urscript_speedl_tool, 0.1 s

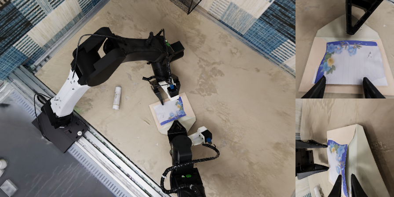R 117 739 63, 5 64 76, 23 74 -63, 17. L 91 751 168, 30 59 -75, -93 0 -37, 60. Camera 771, 1 98 22, 100 -1 0

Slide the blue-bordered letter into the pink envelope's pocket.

speedl(in_tool([0.000, 0.000, 0.000, 0.00, 0.00, 0.00]), a=5) # right
rq_move(213) # right
speedl(in_tool([0.000, 0.000, 0.000, 0.00, 0.00, 0.00]), a=5) # left
rq_move(91) # left
